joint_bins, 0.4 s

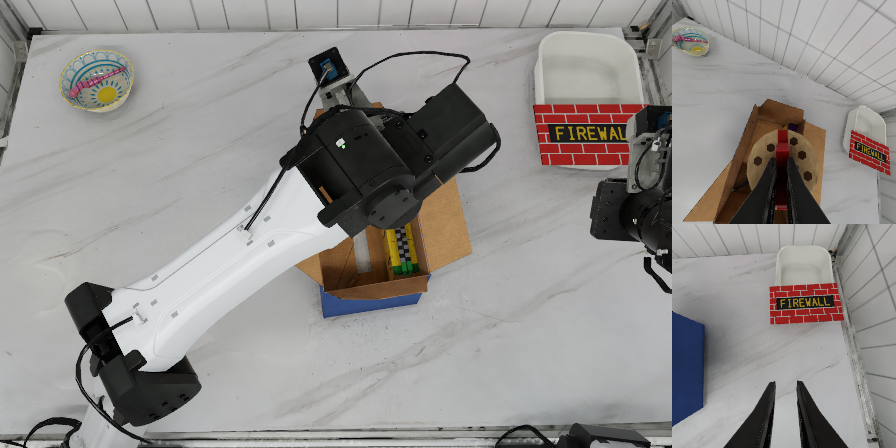R joints -7 66 60 -45 -1 -2, 314 -339 198, 63 -5 -78, -7 -100 1, 24. L joints -57 122 138 -82 -41 -75, 345 -24 280, 72 8 -69, 35 -90 25, 12. Camera -7 6 846, 40 0 -91, -1 -100 0

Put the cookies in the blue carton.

128 128 128 128 128 128 66 125 132 132 126 126 125 0
